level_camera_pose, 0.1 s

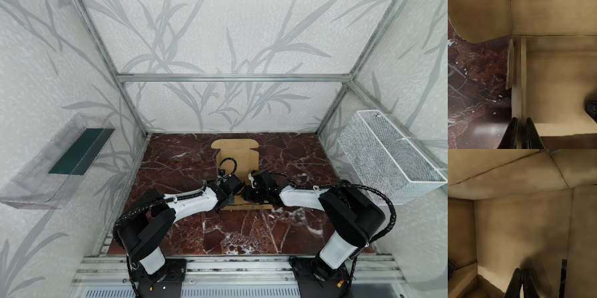R 98 782 347, -54 79 28, 83 56 2, 0. L -4 750 337, 2 88 48, 100 -3 1, 11. Camera 798, 0 77 64, 100 0 0
R525696337446579528583556502000 L499687334502588548600497501011

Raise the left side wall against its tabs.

R528701334452585524587550497000 L496691333497589546600502502007
